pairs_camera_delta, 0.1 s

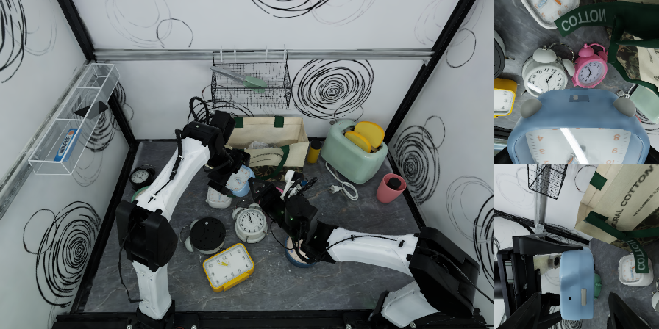R 27 65 781, -58 -57 59, 35 48 80, 68. L -29 45 816, 37 47 80, 52 -82 24, 90. Camera 886, 0 -64 -77

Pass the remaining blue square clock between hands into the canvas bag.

R: position x=+1 y=+2 z=+2 rotation rx=-0.2 ry=+0.7 rz=-0.4 | L: grip=-15
